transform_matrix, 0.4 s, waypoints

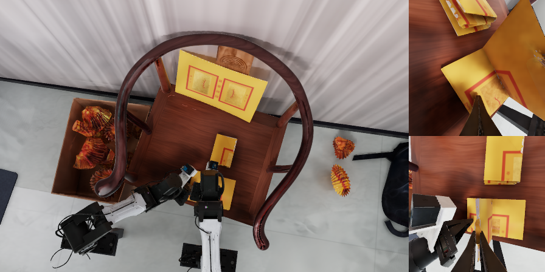R 259 -172 112, 33 16 -93, -7 -98 -20, 8. L 249 -131 25, 22 -65 -73, -55 -70 45, 0. Camera 175 -186 1374, 21 3 -98, 14 -99 0
right matrix: 0.940 -0.066 0.334 0.259 -0.127 -0.978 0.164 -0.172 0.316 -0.197 -0.928 0.112; gripper: 0.008
left matrix: 0.805 -0.552 0.220 0.249 -0.304 -0.700 -0.646 -0.131 0.510 0.453 -0.731 0.025; gripper: 0.000

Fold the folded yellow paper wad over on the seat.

right matrix: 0.938 -0.063 0.342 0.257 -0.133 -0.974 0.185 -0.169 0.321 -0.219 -0.921 0.117; gripper: 0.000
left matrix: 0.810 -0.545 0.217 0.247 -0.308 -0.710 -0.633 -0.129 0.499 0.446 -0.743 0.022
